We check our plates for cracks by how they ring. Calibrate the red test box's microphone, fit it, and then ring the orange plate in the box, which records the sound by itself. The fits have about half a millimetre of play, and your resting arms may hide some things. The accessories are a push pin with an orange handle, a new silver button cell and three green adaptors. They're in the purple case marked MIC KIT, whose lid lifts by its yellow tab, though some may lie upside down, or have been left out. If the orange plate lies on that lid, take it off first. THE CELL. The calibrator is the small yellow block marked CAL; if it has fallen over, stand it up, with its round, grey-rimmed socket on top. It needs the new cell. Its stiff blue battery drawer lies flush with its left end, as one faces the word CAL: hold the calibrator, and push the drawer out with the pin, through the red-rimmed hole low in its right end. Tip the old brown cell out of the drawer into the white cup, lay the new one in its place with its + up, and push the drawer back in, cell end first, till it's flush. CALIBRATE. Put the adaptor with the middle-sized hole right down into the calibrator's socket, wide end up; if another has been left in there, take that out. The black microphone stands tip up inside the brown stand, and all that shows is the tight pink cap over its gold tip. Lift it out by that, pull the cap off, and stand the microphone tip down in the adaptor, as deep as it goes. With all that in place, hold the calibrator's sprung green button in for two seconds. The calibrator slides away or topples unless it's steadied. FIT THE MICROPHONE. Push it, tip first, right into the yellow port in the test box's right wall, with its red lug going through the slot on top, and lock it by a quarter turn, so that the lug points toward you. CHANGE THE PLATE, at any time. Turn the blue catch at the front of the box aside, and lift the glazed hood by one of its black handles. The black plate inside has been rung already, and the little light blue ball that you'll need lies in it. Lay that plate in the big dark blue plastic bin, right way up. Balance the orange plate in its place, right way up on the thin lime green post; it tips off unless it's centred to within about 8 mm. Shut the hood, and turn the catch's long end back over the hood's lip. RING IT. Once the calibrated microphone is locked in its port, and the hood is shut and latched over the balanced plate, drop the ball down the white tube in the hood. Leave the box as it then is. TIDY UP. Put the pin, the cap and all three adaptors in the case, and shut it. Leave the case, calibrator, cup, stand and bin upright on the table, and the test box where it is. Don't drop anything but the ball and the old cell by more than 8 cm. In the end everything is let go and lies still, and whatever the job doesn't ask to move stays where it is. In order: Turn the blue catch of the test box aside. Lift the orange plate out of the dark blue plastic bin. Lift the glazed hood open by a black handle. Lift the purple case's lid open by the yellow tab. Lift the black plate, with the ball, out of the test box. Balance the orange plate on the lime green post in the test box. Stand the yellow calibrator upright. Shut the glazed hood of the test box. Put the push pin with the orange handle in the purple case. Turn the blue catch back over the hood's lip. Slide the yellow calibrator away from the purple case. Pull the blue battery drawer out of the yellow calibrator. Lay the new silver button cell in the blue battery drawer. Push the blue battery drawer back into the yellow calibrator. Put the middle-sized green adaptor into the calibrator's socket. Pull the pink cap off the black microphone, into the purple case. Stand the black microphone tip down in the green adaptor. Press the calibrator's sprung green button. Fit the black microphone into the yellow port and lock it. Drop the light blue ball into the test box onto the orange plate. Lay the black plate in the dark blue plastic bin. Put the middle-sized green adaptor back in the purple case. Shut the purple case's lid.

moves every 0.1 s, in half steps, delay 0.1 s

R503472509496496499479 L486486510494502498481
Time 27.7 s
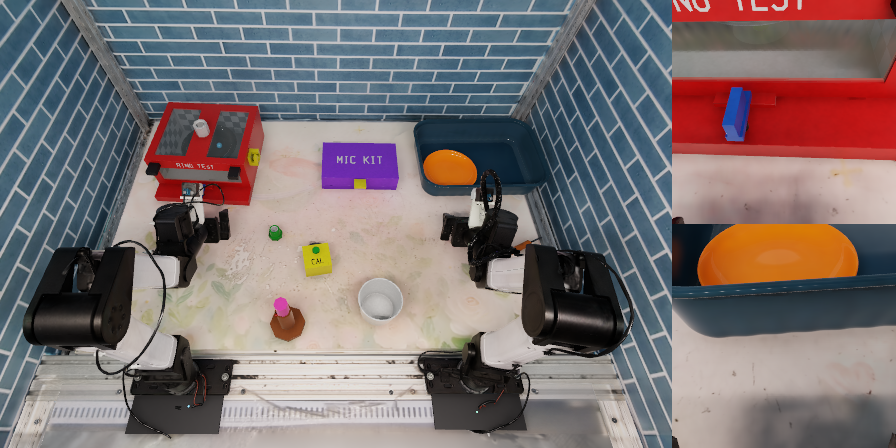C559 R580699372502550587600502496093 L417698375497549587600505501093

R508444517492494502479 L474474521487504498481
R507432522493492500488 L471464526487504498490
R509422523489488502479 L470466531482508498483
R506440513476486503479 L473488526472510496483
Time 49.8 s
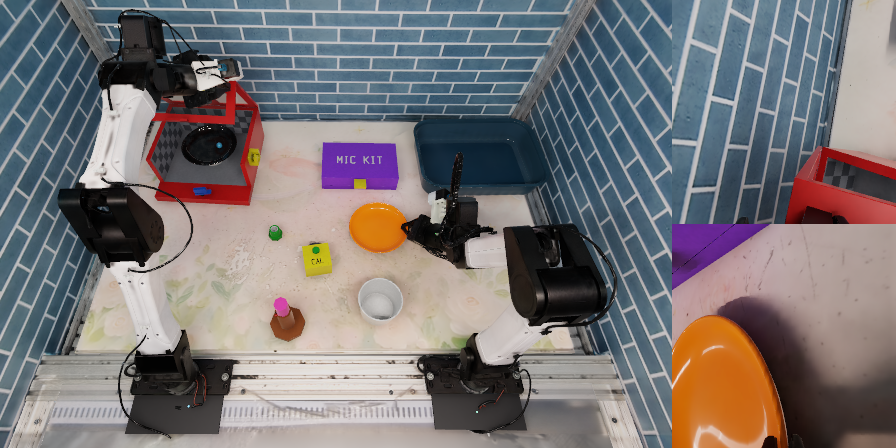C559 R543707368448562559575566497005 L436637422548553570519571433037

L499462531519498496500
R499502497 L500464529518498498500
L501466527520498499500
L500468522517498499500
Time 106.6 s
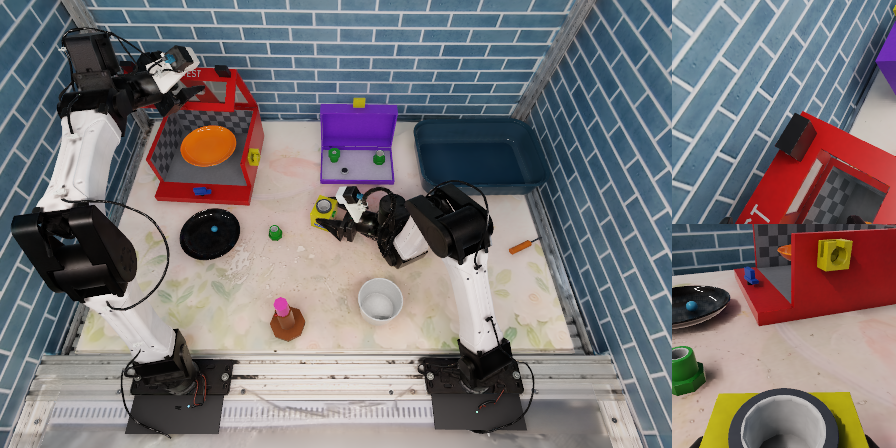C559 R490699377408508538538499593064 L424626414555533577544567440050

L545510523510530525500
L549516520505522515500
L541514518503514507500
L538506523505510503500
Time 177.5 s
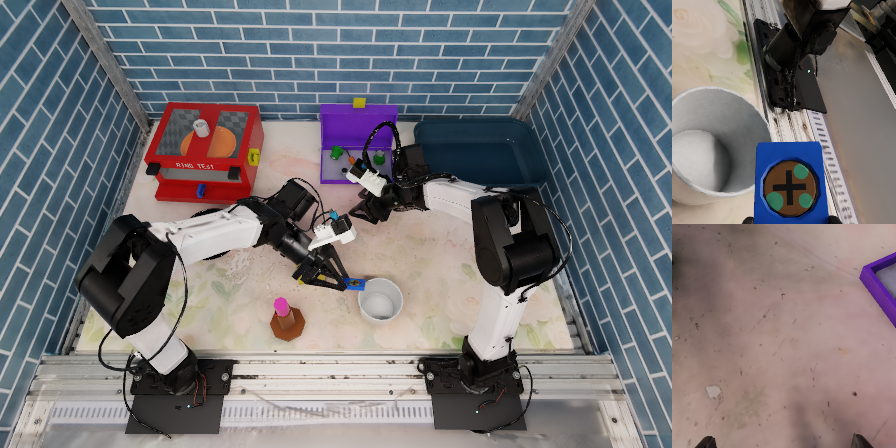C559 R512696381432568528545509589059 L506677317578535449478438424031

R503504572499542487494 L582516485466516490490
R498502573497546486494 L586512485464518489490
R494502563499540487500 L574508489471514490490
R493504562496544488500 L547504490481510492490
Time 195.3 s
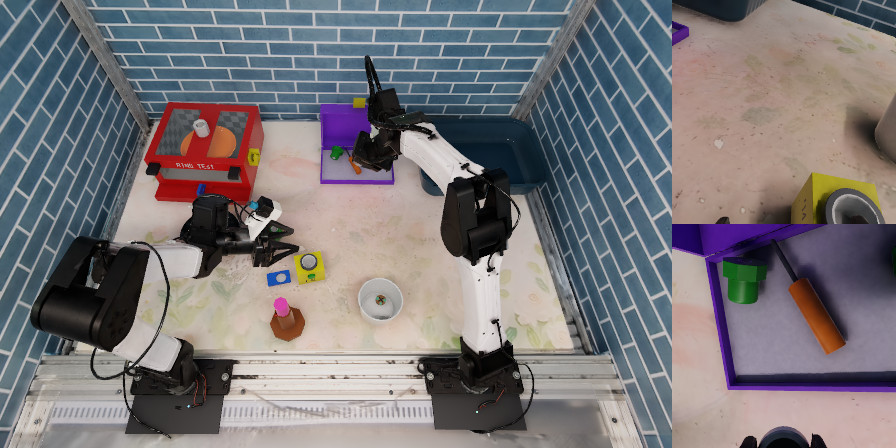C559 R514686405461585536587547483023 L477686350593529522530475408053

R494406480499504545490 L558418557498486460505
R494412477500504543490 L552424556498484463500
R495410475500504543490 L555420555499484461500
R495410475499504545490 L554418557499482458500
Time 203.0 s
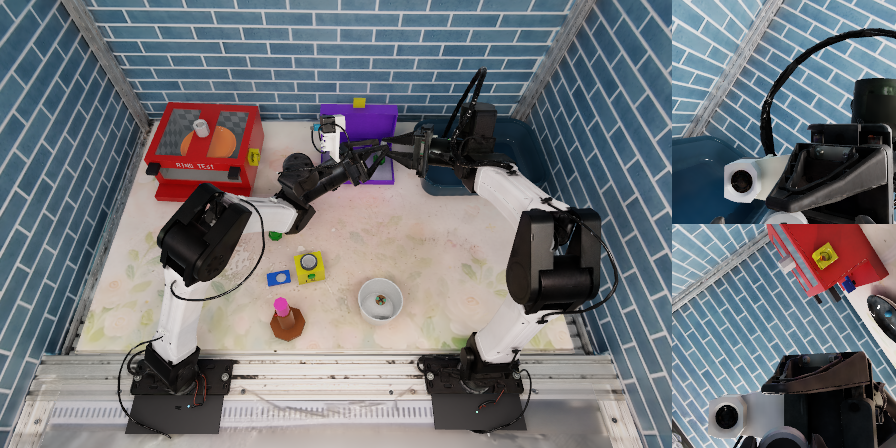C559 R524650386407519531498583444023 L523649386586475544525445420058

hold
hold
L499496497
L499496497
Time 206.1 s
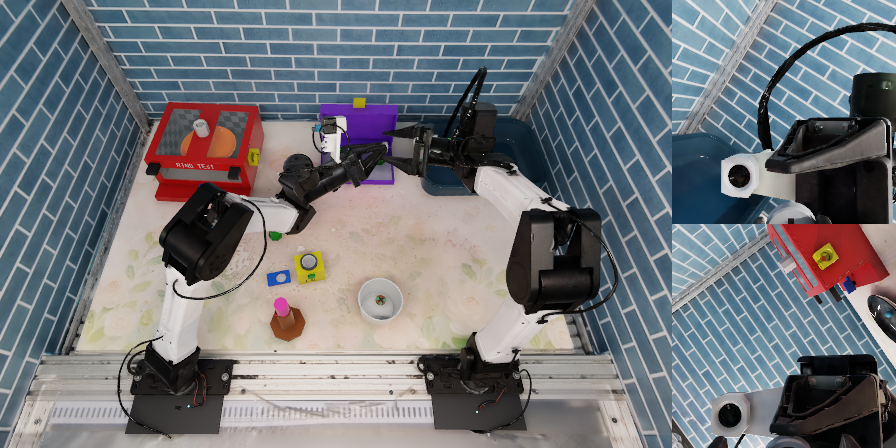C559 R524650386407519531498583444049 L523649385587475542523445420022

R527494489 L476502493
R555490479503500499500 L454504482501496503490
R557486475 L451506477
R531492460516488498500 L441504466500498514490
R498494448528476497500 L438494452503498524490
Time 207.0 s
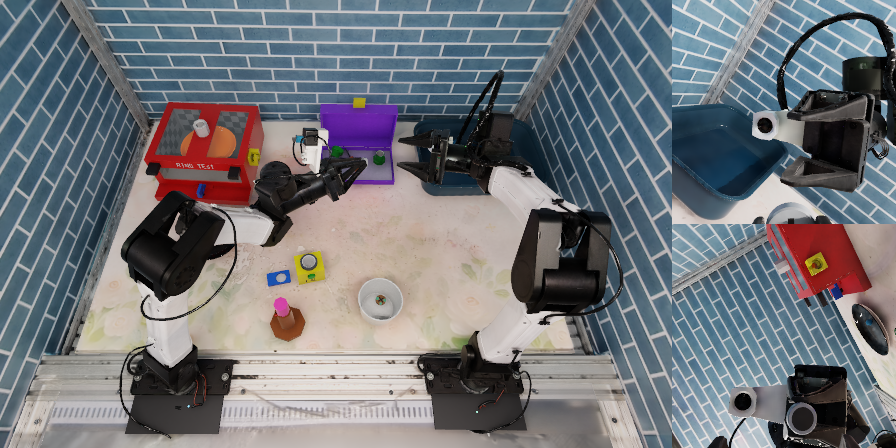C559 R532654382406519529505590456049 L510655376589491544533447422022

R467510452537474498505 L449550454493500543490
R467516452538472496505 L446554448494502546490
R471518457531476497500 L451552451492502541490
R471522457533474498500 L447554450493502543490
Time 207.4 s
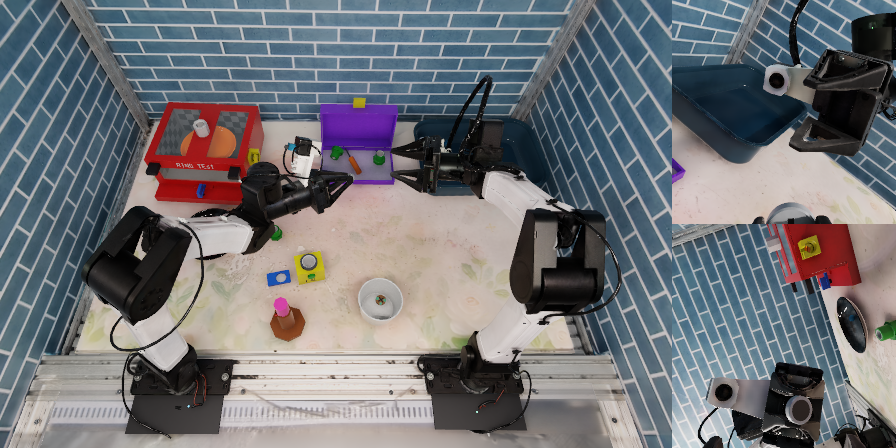C559 R528656378404518522512596473053 L503659369589509544542452423022

R471532457533472498500 L443560445492502548490
R474534459524476499500 L448558449491502542490
R474538456526474498500 L441560444490500544490
R473538454530474498500 L438566442490500548490
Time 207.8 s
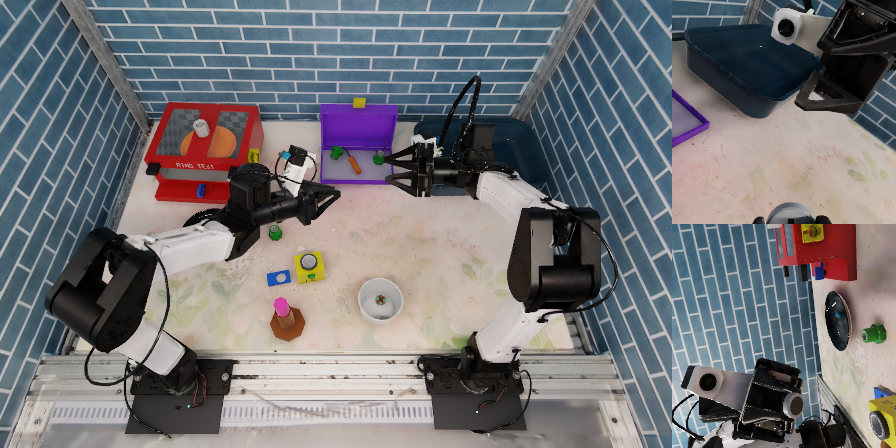C559 R525659375403518516517598491053 L497663363587525543549458424022

R477532459524476499500 L440564449490498544490
R475530457527476499505 L434564447491498547490
R474530456529474500505 L430570442489498550490
R476524460526476500500 L437566447489498546490
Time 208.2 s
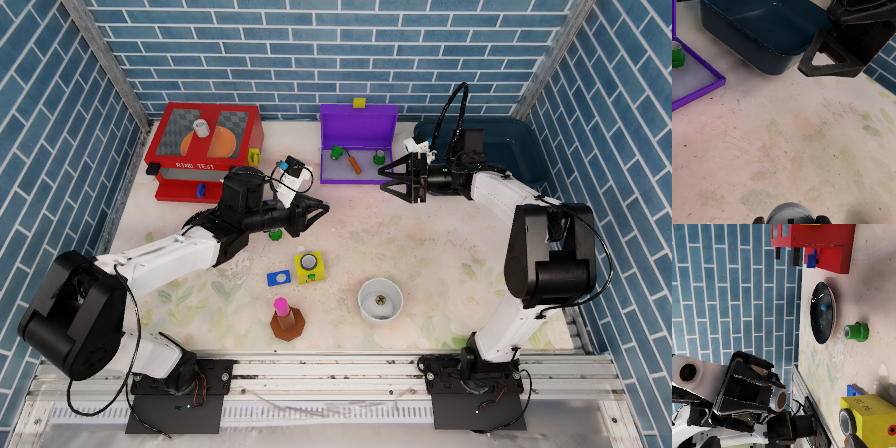C559 R522664372402520510520597509057 L490669356581542542556466425022

R474524459529474500500 L433566442488500547490
R473522461532474499500 L428572435489500550490
R477514466528478502500 L436564441490500544490
R476520460529476500500 L432564436489500546490
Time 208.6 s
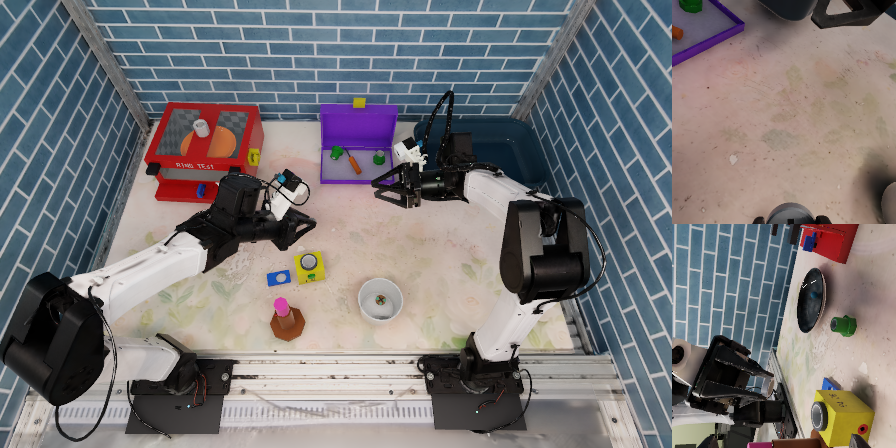C559 R519667368402521503521594527058 L482675350571558541562475426022

R476526460530476498500 L430568432489502550490
R478524464524480499500 L436562437489502546490
R478526464524480497505 L437570432489504546490
R479528462527480496505 L433578432488502547490
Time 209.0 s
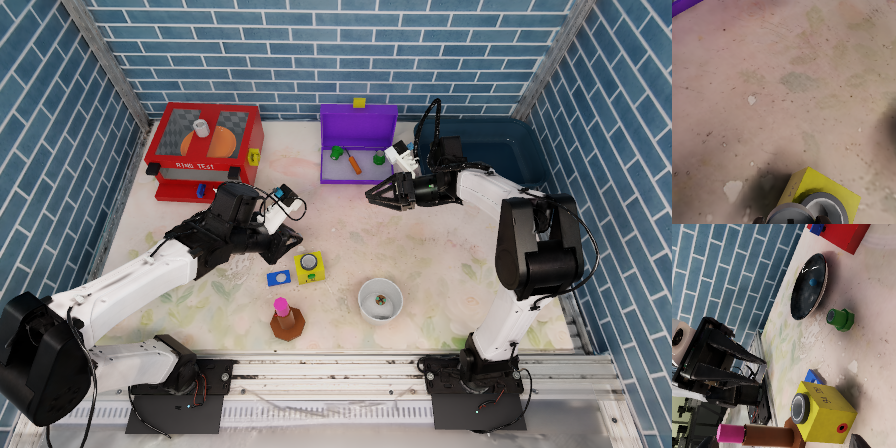C559 R516670365403523498519588544060 L475680344560570539566484427022

R481530463523480494500 L434578433489502546490
R479532462523480494500 L434580437490502544490
R481532463525480495500 L433582442490502544490
R481530463524480497500 L434584444490502544490
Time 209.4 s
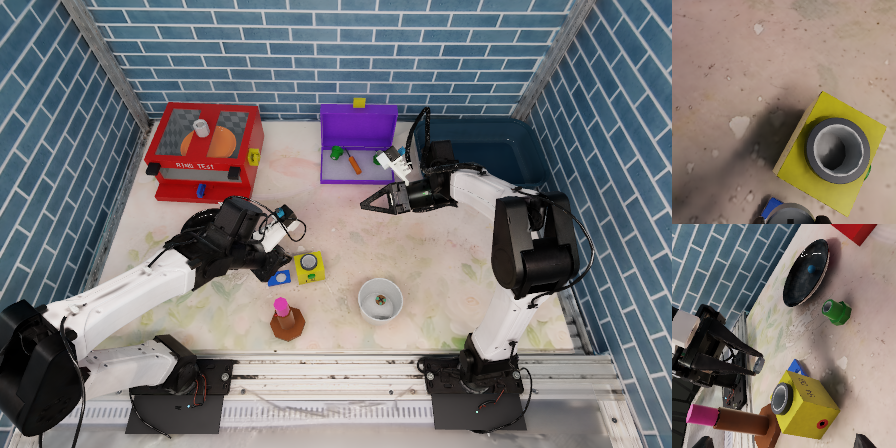C559 R513673362404527493518579559062 L468690337546582535568493427022

R479538460528478494500 L448562456492502533490
R476546453529474493500 L462538470497502522490
R474550449534472492505 L473522480497500515490
R474554445535472490505 L479516481498502511490
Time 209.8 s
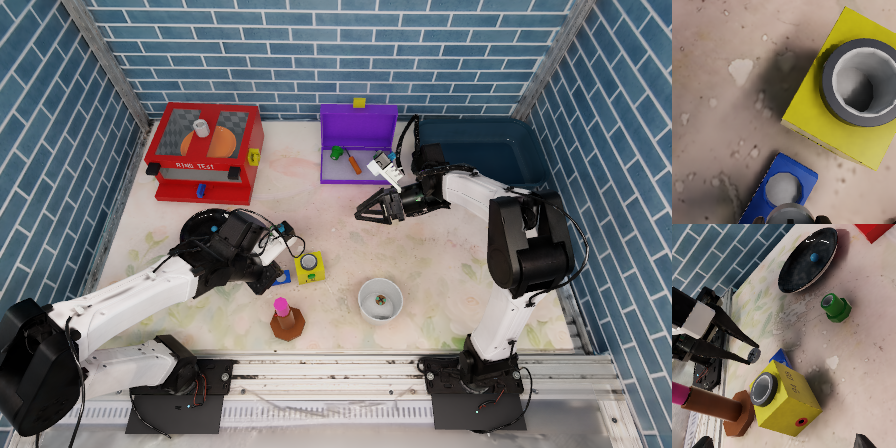C559 R509677358406531488512565575064 L464696333538586534568499427022

R476552446537472491505 L480516480496502509490
R476550449540472490500 L480514480496502509490
R477542451543472493500 L483512482497502508490
R477540451543472493500 L489508488
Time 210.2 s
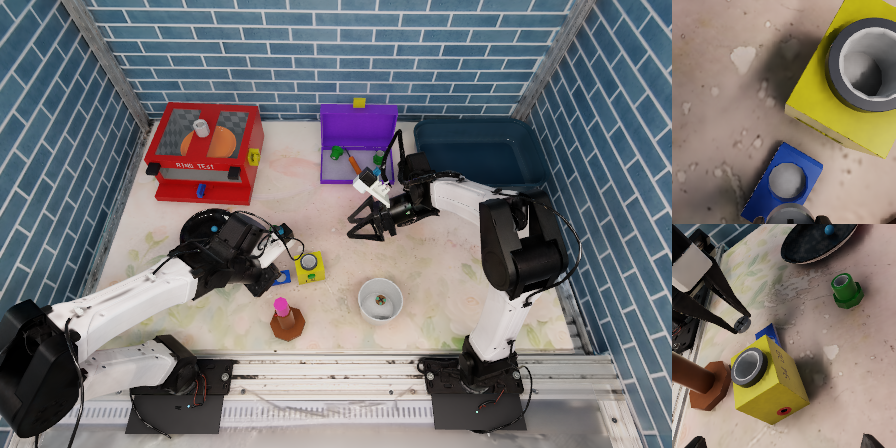C559 R506683353409538484505549587068 L463697332535588533568500427022

R477536451546474492500 L496504492
R476530453548474493500 L498502496
R479522460545476494505
R482514466541478496505
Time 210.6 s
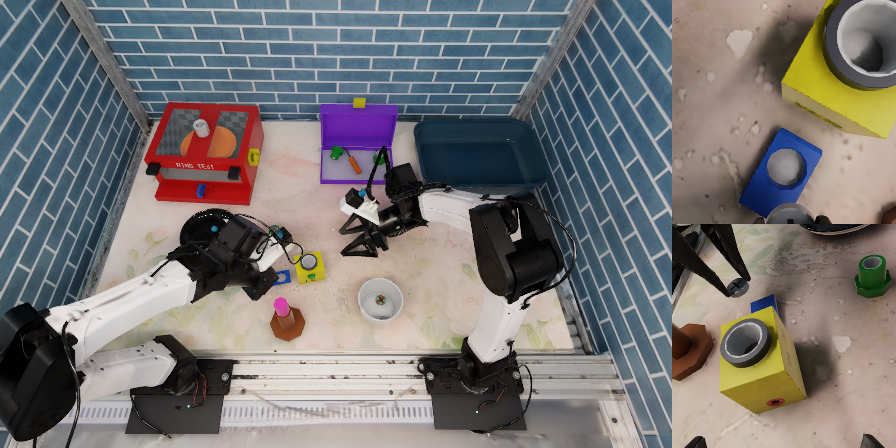C559 R501691347414547481493526596070 L462698331534588532567501426022

R485512471535482497500
R493508474524486497500
R496506473518488498500
R496504473516490498500
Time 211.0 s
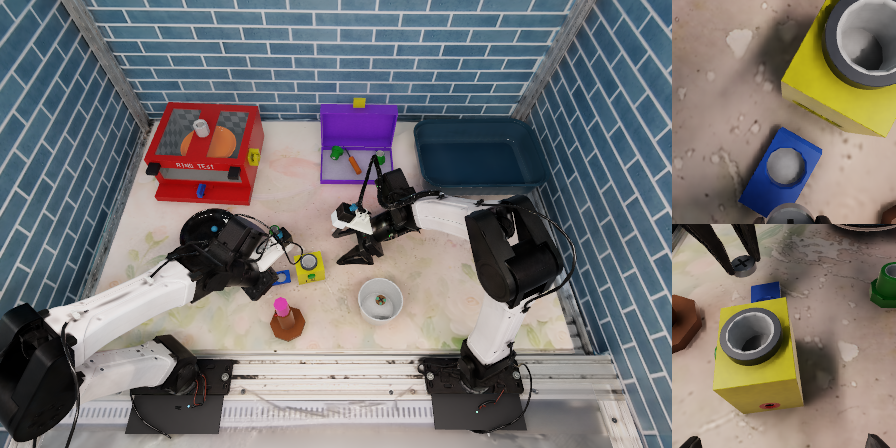C559 R498693345416552483486510598072 L462698331534588532567501426022

R495506471514490497500
R495508468514488497500
R495506471514488497500
R499504473508492498500
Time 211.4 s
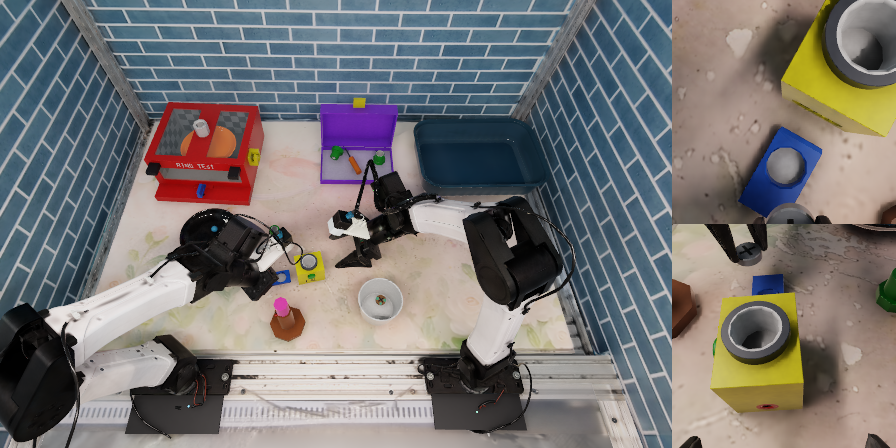C559 R497695344418555483481502598072 L462698331534588532567501426022

R502500475504494498500
R504496476
R503494478
R502492475
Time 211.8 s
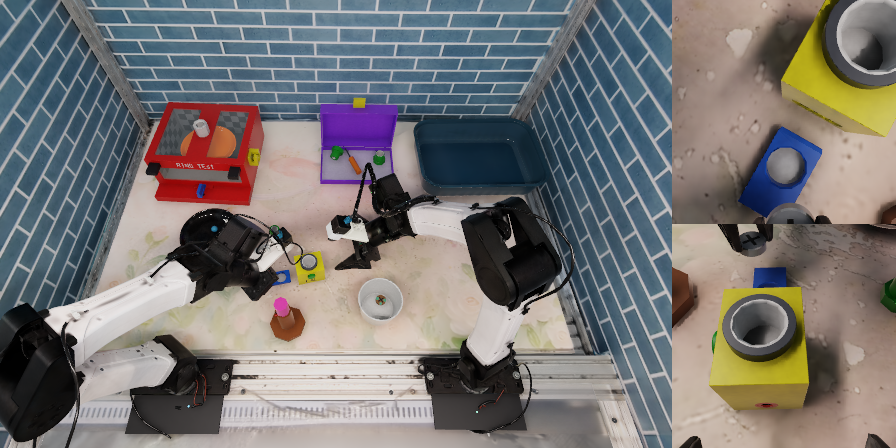C559 R497696344419556484480499598072 L462698331534588532567501426022

R502492475
R502492479
R503498485
R502502489
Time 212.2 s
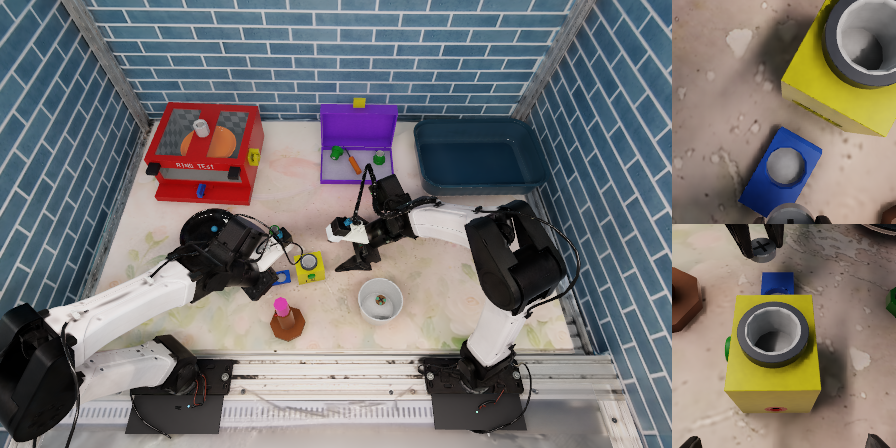C559 R497695342419556484479498598072 L462698331534588532567501426022

R503502492
R501500496
hold
hold
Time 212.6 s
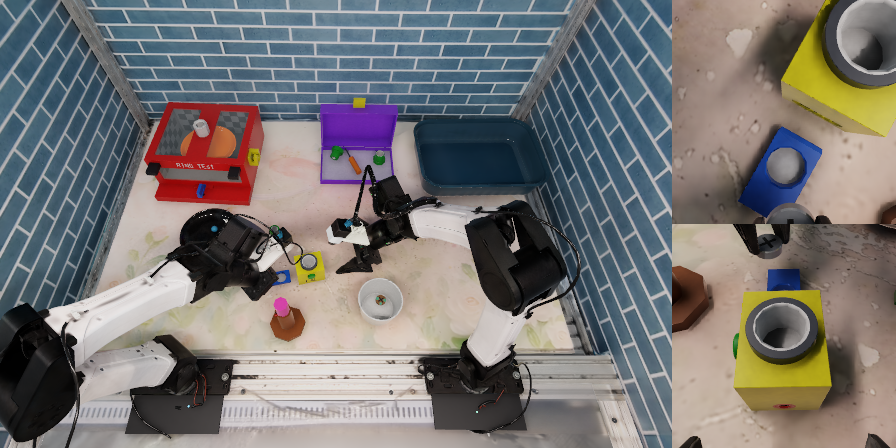C559 R498696341419556483479500598072 L462698331534588532567501426022

hold
L507514507
L513526513
L516534515497500501490
L514528514
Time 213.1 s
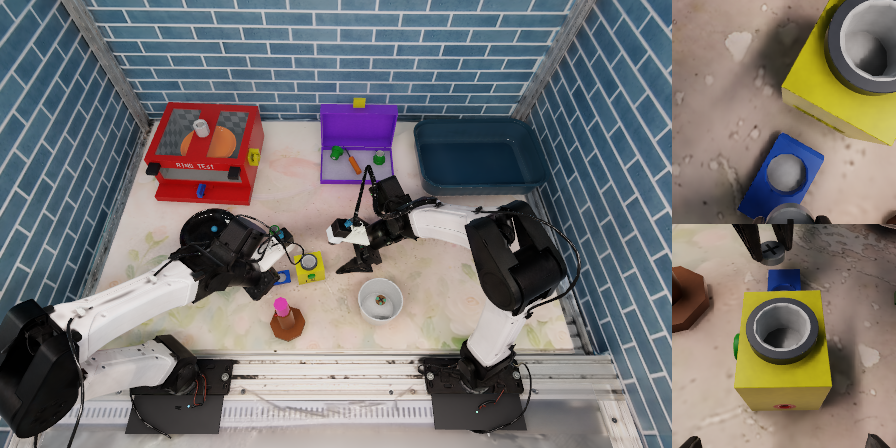C559 R497695341419556482479500598072 L463701332534589531567501426022

L514520514
L513516513
L512518510
L511520509
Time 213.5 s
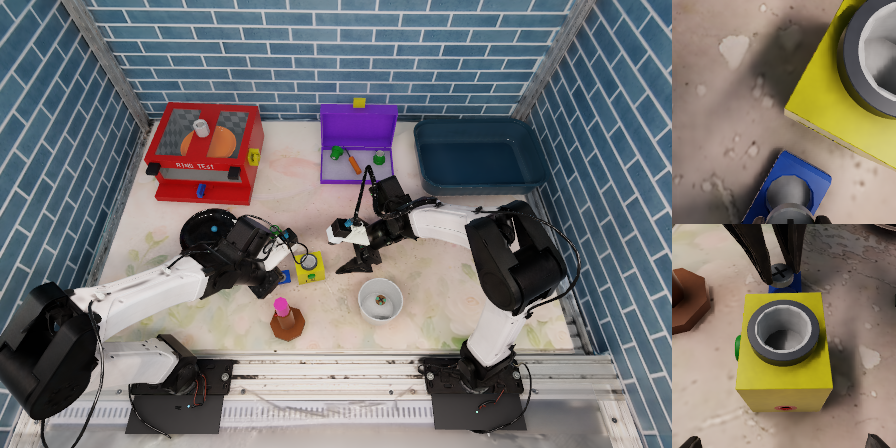C559 R497695341419556482479500598072 L464703334534589532567501426022

L511520509
L507520507
L505520503501498498490
L503514499
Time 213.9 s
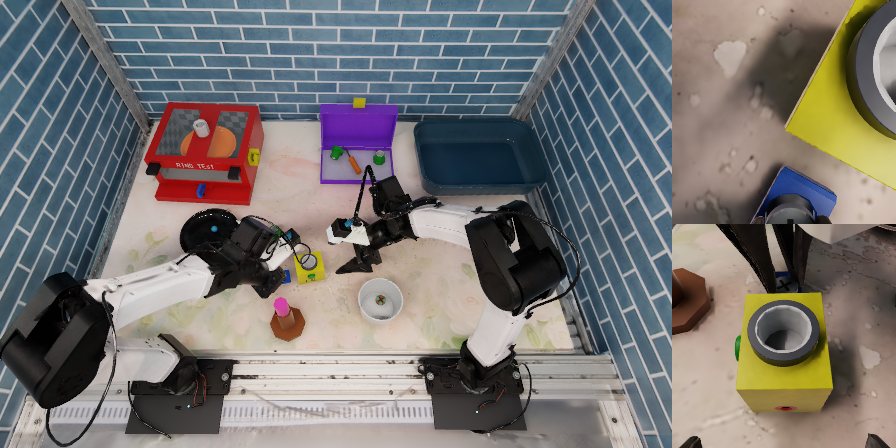C559 R497695341419556482479500598072 L465706334534588532567501425022

L502510501
L504504505
L502504504
L502506501
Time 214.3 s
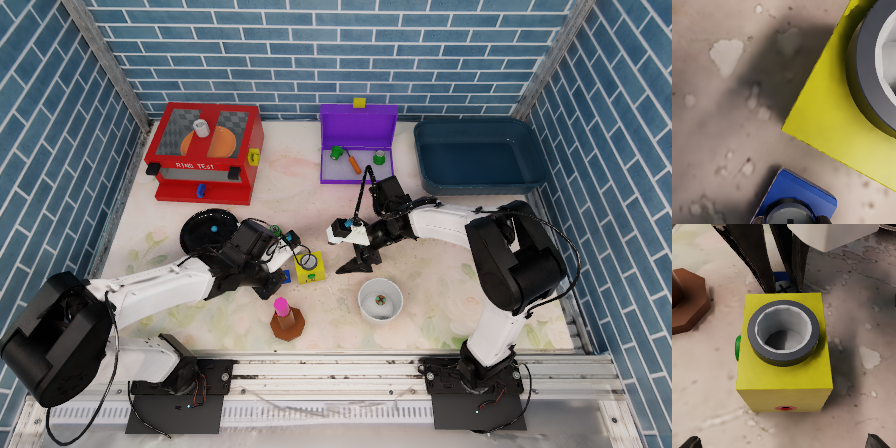C559 R497695341419556482479500598072 L465706334535588533567501425022

L502506501
L500506500
hold
hold
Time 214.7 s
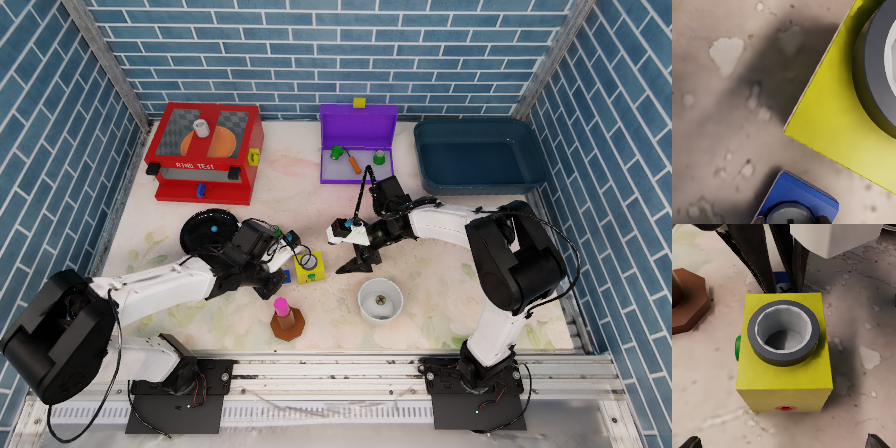C559 R497695341419556482479500598072 L465707334535588532567501426022

hold
hold
R489510498
R479522496
R469530492497500498500
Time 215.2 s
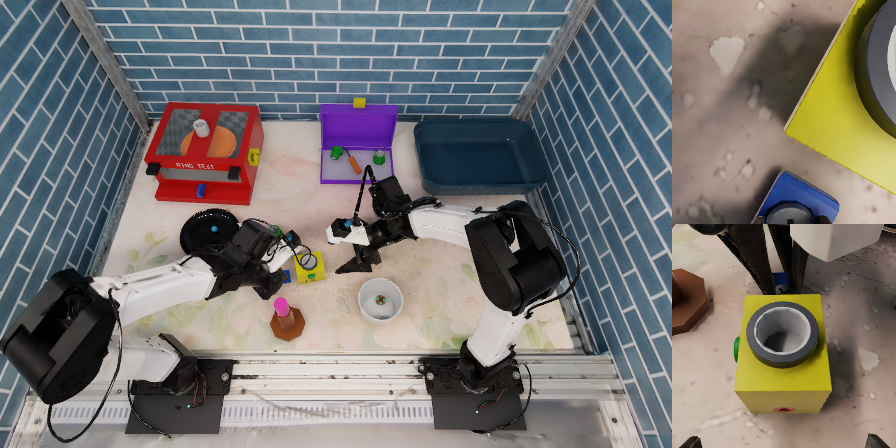C559 R496695340419555482478499598072 L465707334534588532567501426022

R470536495495502497500
R480536501493504496500
R484538502494506494500
R486534503496506495500
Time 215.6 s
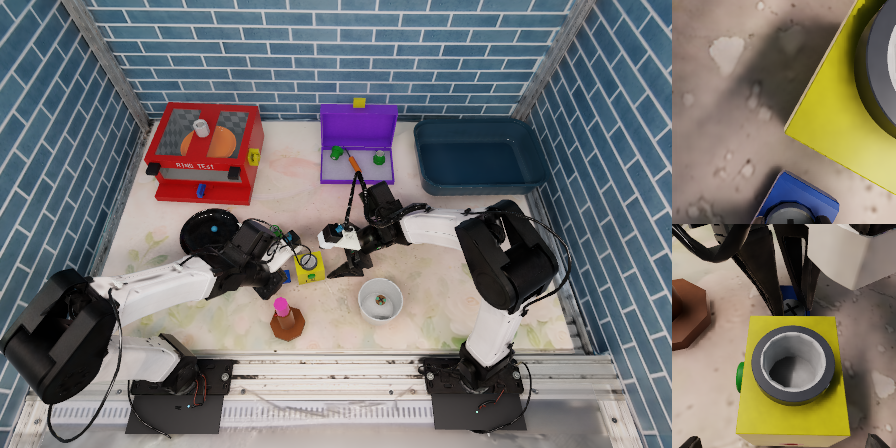C559 R492697339418554481477499597072 L465707334534588532567501426022

R484534502497504493500
R488534504497506493500
R489532505497506493500
R487528506499506494500
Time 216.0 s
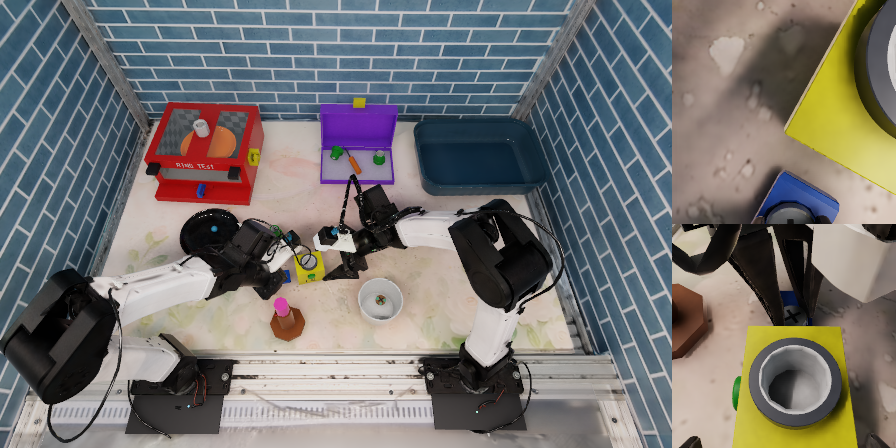C559 R489698338418553480476499597072 L465707334534588532567501426022

R485528505499504494500
R488528504500504493500
R494528506498506492500
R499526509498506492500
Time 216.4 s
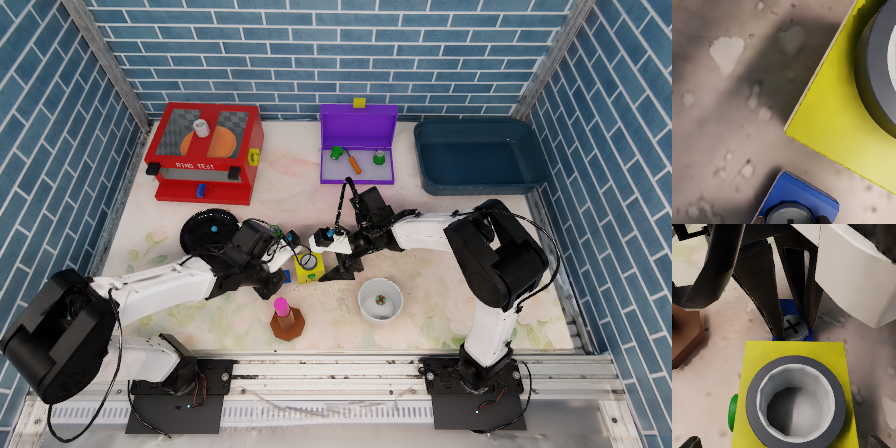C559 R487699337417553480476498597072 L465707334534588532567501426022

R502526508498506492500
R502526508498506492500
R502526508497506493500
R501522506497504493500
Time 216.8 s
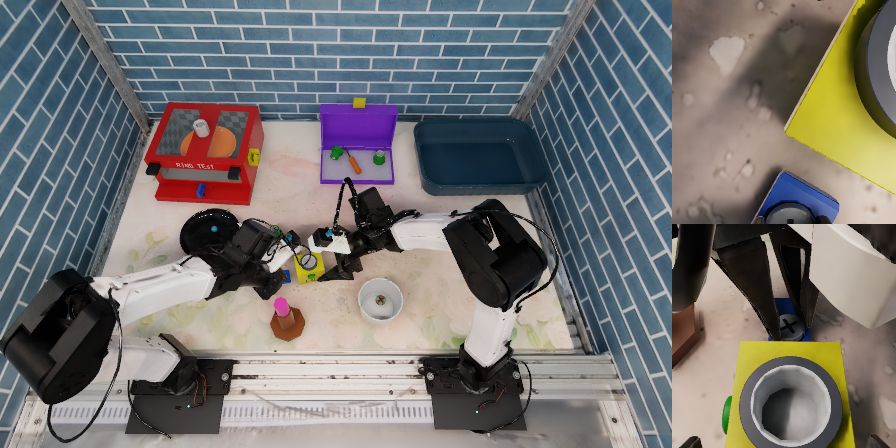C559 R487700338418554482477499597072 L465707334534588532567501426022

R502514504
R502504501
hold
hold
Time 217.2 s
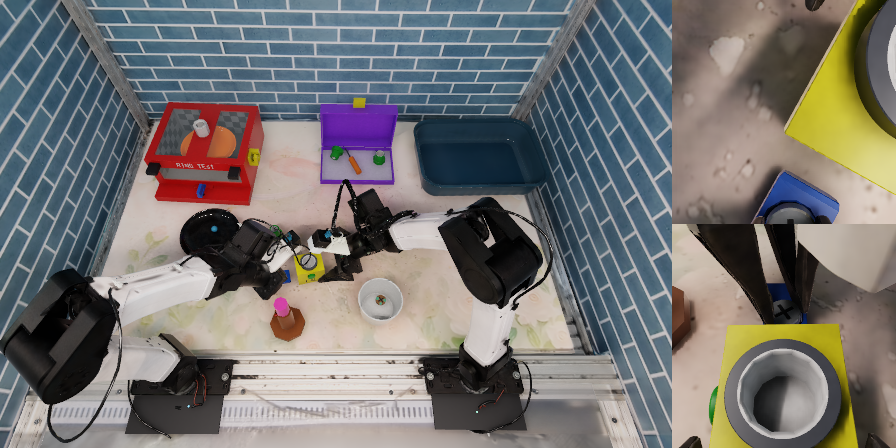C559 R487702339419556482478500598072 L465707334534588532567501426022

hold
R500498500500500500460 L500500500500500500514
R500498500500500500460 L500500500500500500511
R500498500500500500460 L502498501500500500510
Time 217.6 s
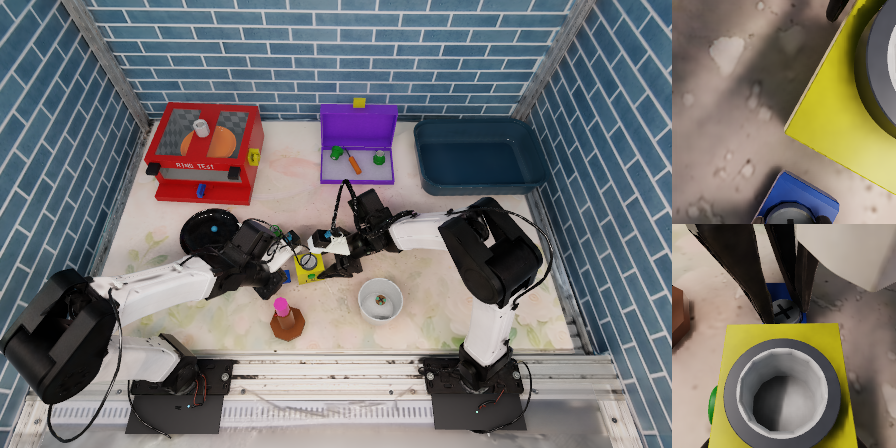C559 R487702339419556482478500598052 L465707334534588532567501426028

R500498500500500500460
R500498500500500500460
R500498500500500500460
L498468499
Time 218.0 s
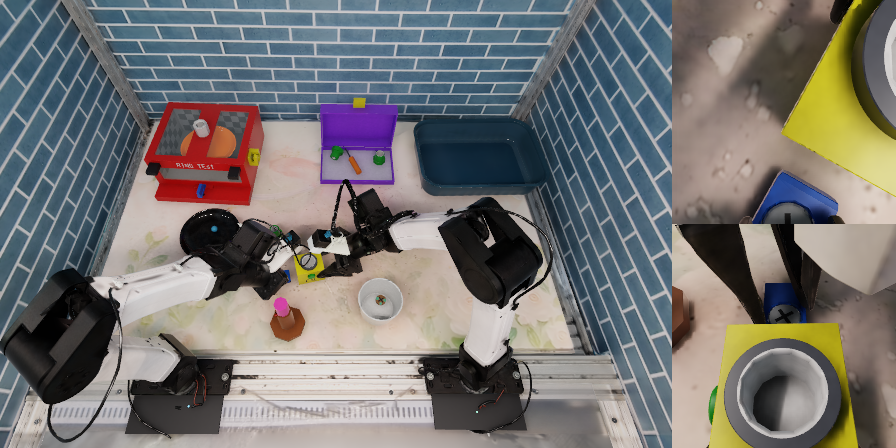C559 R487702339419556482479500598050 L465707334534588532567501426033

L494440498504500498500
L493430496
L472442484506510492505
L450468470502518489505
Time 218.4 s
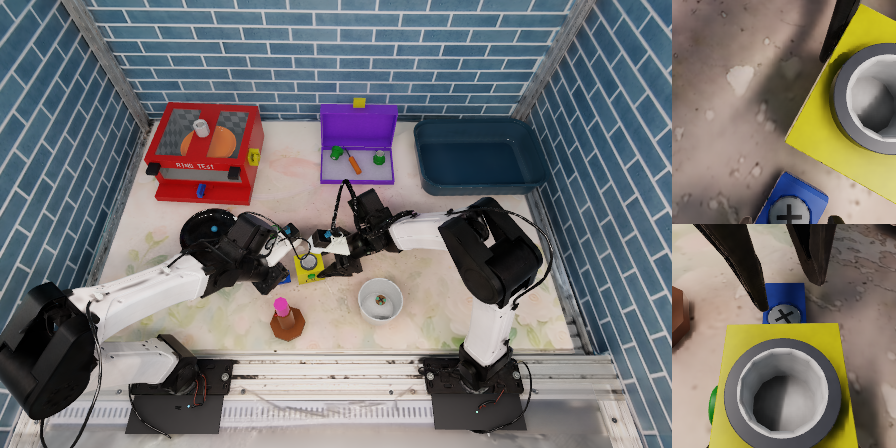C559 R487702339419556482479500598050 L466697336538585536567502426035

L443494470504530486509
L453512469508540481507
L468524469510550478510
L477522473513554473507
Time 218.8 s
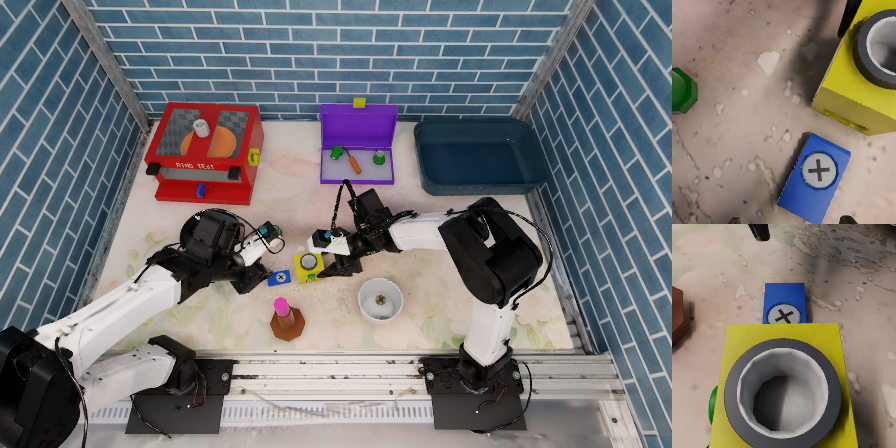C559 R487702339419556482479500598050 L455697334546581535561499421047

L485512478516558468508
L492508480519558464505
L500512478521560464508
L508512477525558462506
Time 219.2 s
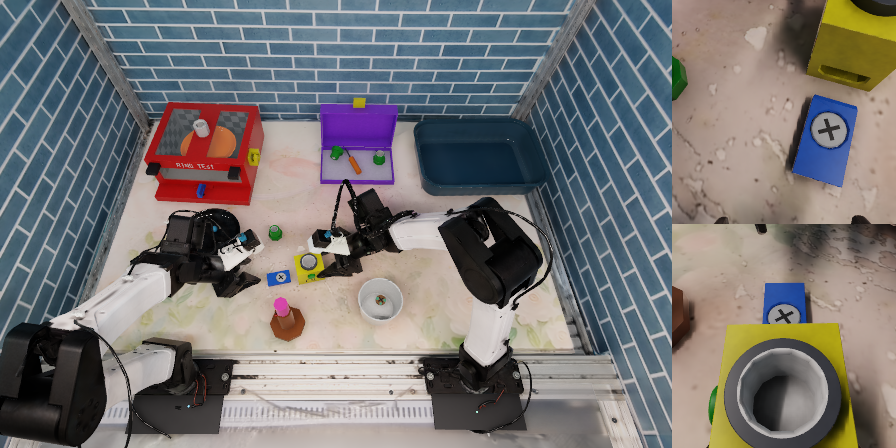C559 R487702339419556482479500598050 L450700334560575529546496411055

L534512482522548467508
L551512488519536474505
L558508493516526479500
L551508495511516483500
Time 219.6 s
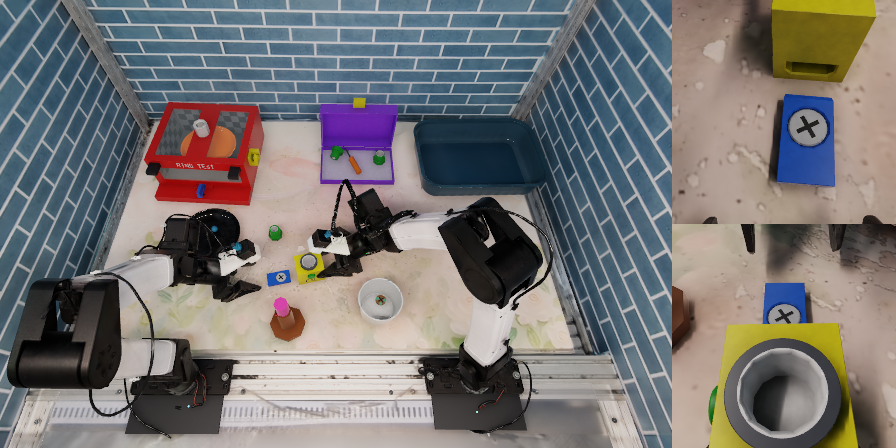C559 R487702339419556482479500598050 L453705333573565519526499403064

L540506498507510486500
L533506498502504487500
L524502497500502488500
L517506492498502489500
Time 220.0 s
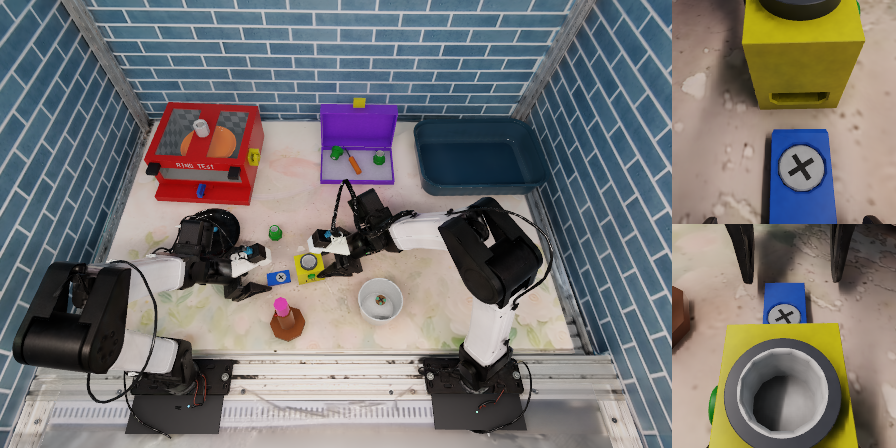C559 R487702339419556482479500598050 L458707335576562519522503403064

L512510489497502491500
L512516486496502492500
L514516483496502492500
L513512484496502492500
